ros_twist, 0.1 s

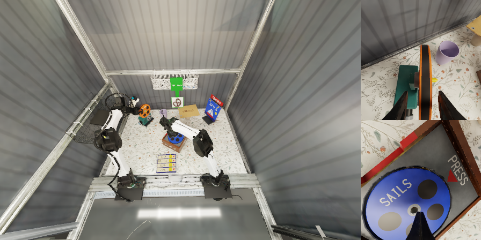R 345 -16 117, 31 -12 -94, 37 -90 23, 0. L 546 303 224, 64 -46 -62, -53 -85 8, 40. Camera -135 -67 901, 63 1 -78, -2 -100 -2

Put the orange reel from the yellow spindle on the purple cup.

right_twist: {linear: {x: 0.000, y: 0.000, z: 0.000}, angular: {x: 0.00, y: 0.00, z: 0.00}}
right_gripper: {position: 0.000}
left_twist: {linear: {x: 0.000, y: 0.000, z: 0.000}, angular: {x: 0.00, y: 0.00, z: 0.00}}
left_gripper: {position: 0.035}
